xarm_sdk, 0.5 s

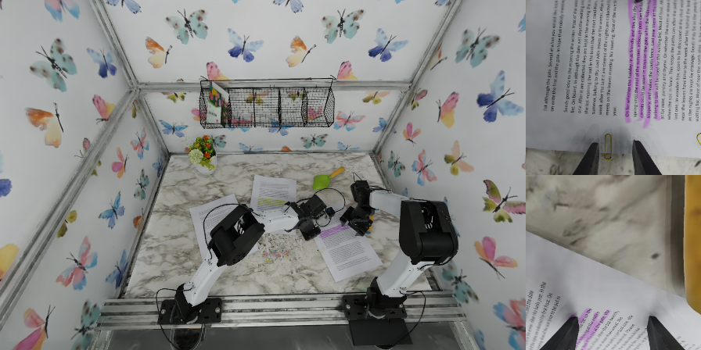R 284 -309 14, 0 0 -100, -72 -69 0, 60. L 273 -144 25, 16 -44 -88, -94 -35 0, 30. Camera -122 73 873, 63 -2 -77, -2 -100 0
right.set_servo_cartesian([283.8, -309.1, 14.1, -179.8, -0.2, -46.1])
right.set_gripper_position(542)
left.set_servo_cartesian([273.4, -144.3, 25.3, 179.8, -28.0, -69.7])
left.set_gripper_position(266)

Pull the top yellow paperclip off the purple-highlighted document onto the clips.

right.set_servo_cartesian([274.1, -309.1, 2.0, -180.5, 0.6, -45.9])
right.set_gripper_position(540)
left.set_servo_cartesian([279.7, -144.2, 11.3, 179.9, -28.9, -69.2])
left.set_gripper_position(269)
